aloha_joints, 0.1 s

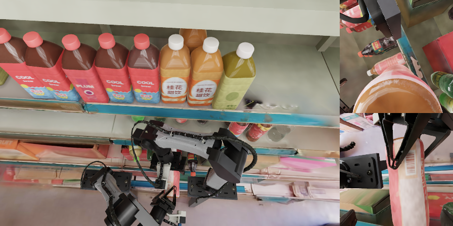R joints 68 90 64 -85 -11 -106, 37 -50 435, -31 -26 -91, 9 95 -30, 93. L joints -129 135 62 -79 -73 -40, -22 -50 360, 90 -41 -14, 4 40 -91, 62. Camera -146 -45 1236, 49 2 -87, 6 -100 1
[-2.256, 2.358, 1.090, -1.373, -1.278, -0.694, 0.66, 1.192, 1.576, 1.116, -1.484, -0.190, -1.843, 1.00]

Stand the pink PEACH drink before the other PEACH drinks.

[-2.264, 2.347, 1.092, -1.522, -1.368, -0.719, 0.23, 1.192, 1.576, 1.116, -1.484, -0.190, -1.843, 1.00]
